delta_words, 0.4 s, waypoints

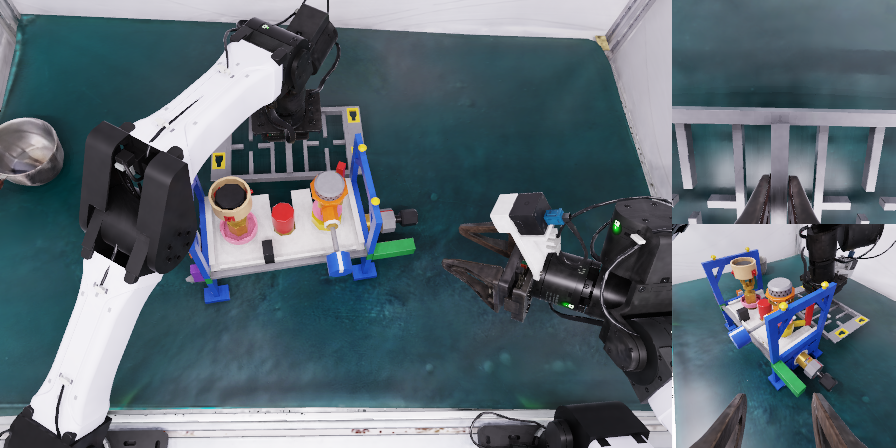R 174 534 235, -82 35 45, 50 6 87, 49. L -47 672 497, -2 96 26, 100 -1 9, 10. Camera 724, 4 90 44, 100 -5 0

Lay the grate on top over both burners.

R left 29 up 43 away 43 tipnear 14 cw 4 tipleft 12 close 28 L right 9 up 25 away 22 tipaway 6 ccw 8 tipright 16 close 10
